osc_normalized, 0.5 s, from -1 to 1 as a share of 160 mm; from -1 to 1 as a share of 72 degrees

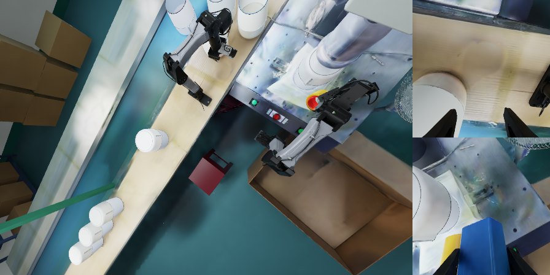R 296 -360 245, 54 -24 -80, -47 -88 -6, 53. L 251 260 169, -1 0 -100, -98 -18 1, 57. Camera -46 -136 969, -18 21 -96, 55 -78 -28

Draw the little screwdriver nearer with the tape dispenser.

[-0.227, 0.791, -0.126, 0.103, 0.085, -0.083, 0.29, 0.000, 0.000, 0.000, 0.000, 0.000, 0.000, -0.24]
